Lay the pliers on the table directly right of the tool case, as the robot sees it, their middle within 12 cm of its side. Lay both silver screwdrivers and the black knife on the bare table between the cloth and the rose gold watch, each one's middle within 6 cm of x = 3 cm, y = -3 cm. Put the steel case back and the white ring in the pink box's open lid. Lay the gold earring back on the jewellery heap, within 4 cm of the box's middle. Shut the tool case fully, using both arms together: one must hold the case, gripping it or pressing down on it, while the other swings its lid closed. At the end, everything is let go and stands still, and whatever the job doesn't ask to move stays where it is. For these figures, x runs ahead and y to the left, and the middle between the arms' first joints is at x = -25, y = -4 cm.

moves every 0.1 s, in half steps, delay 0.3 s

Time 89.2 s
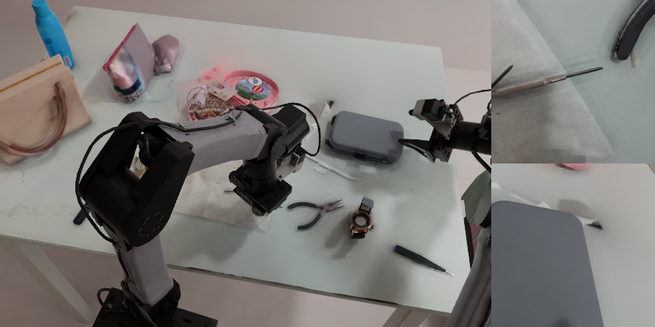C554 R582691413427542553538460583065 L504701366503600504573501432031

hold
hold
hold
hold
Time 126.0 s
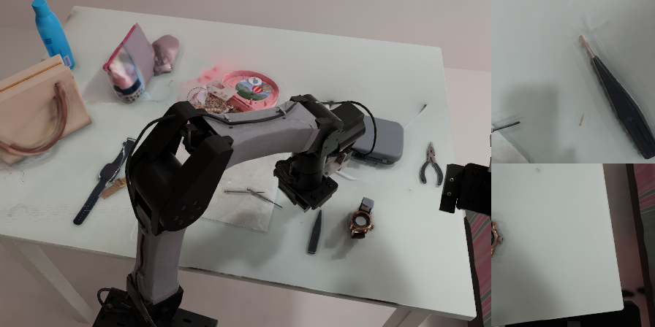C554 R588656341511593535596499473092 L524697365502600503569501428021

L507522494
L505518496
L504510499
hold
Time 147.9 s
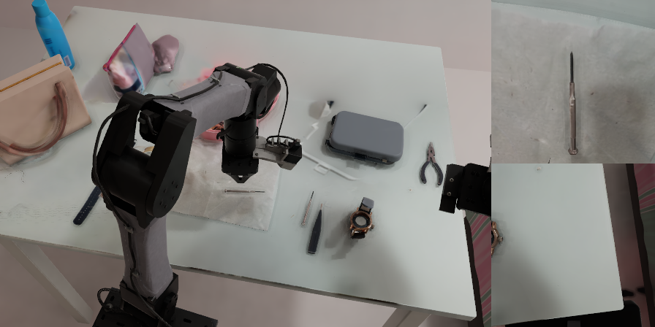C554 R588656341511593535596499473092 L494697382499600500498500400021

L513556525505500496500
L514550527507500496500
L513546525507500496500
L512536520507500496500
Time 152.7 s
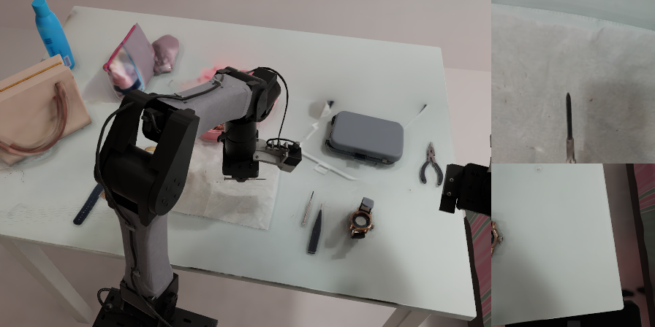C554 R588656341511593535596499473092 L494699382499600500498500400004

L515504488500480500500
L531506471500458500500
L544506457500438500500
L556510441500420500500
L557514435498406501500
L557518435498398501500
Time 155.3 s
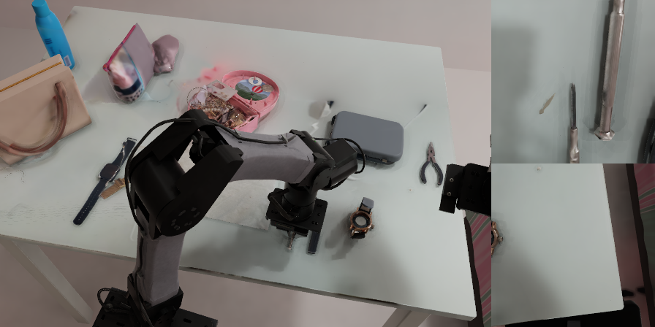C554 R588656341511593535596499473092 L520710355498600500596501471012

hold
hold
hold
L498482499
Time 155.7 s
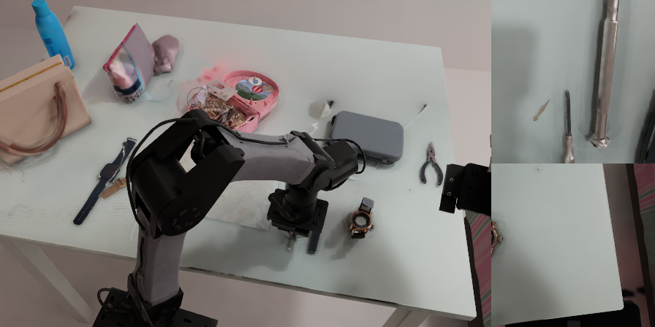C554 R588656341511593535596499473092 L521710356499600500596501471012

L498464499
L495430495
L492396494
L469368479499500498517
L444356461499500498517
L419364445499500502540
L409374440497500505540
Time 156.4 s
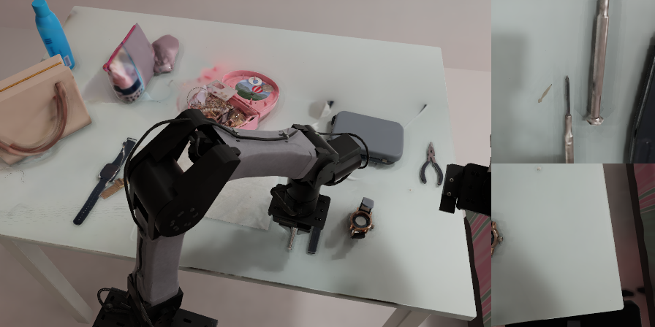C554 R588656341511593535596499473092 L521704356499600500596501471015

L422402449496500507540
L437424457495500505530
L457450472495500505518
L472466481497500503505
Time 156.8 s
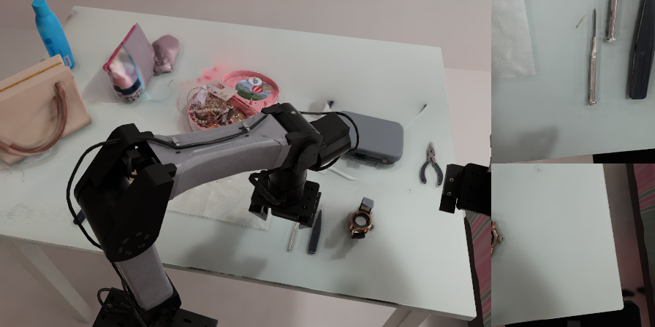C554 R588656341511593535596499473092 L513686350501600502596499471068

L482470488
L488470493
L490472492
L490472494
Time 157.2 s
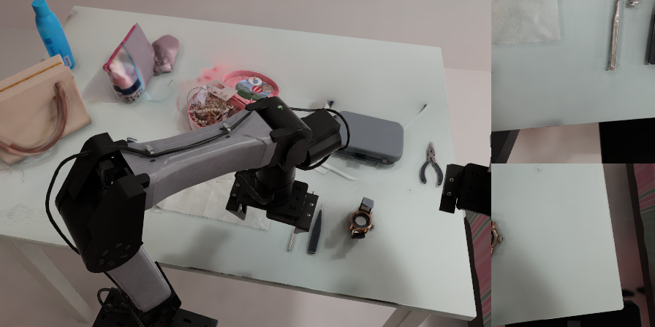C554 R588656341511593535596499473092 L508681346498600499596502471091

L493474496
L493484498
L497494497
hold
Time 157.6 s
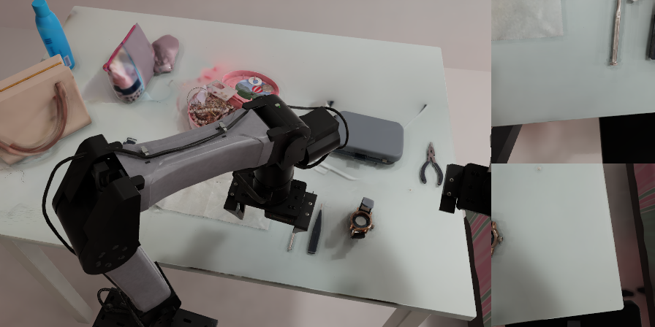C554 R588656341511593535596499473092 L507679346499600500596501471091

hold
hold
hold
hold
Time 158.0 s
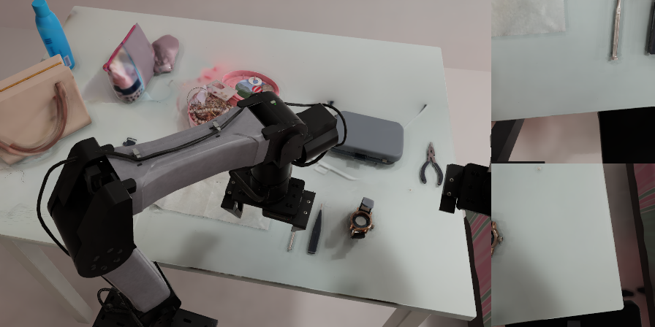C554 R588656341511593535596499473092 L506678345499600500596501471091

hold
hold
hold
hold
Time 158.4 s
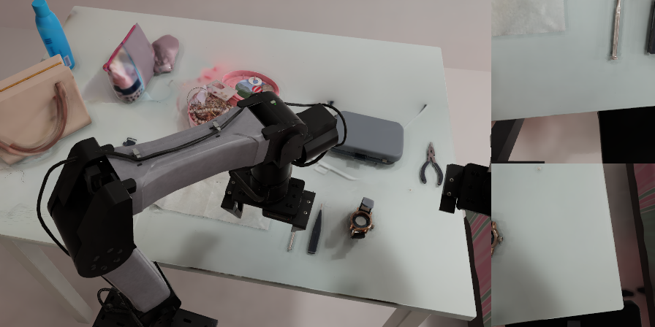C554 R588656341511593535596499473092 L506678345499600500596501471091

hold
hold
hold
hold
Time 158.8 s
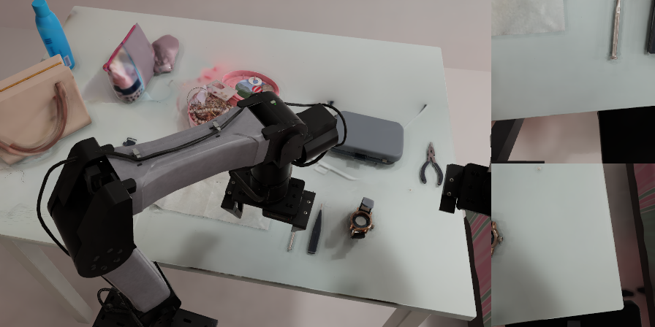C554 R588656341511593535596499473092 L506678345499600500596501471091

hold
hold
hold
hold
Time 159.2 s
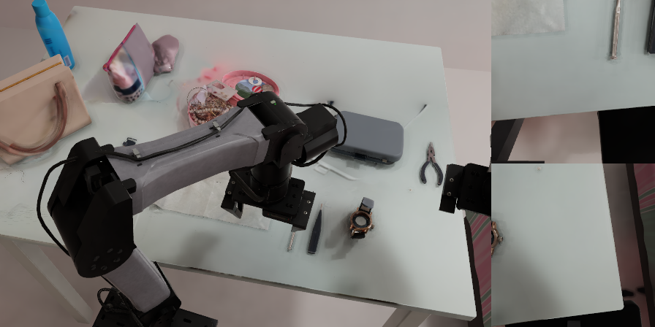C554 R588656341511593535596499473092 L506678345499600500596501471091

done
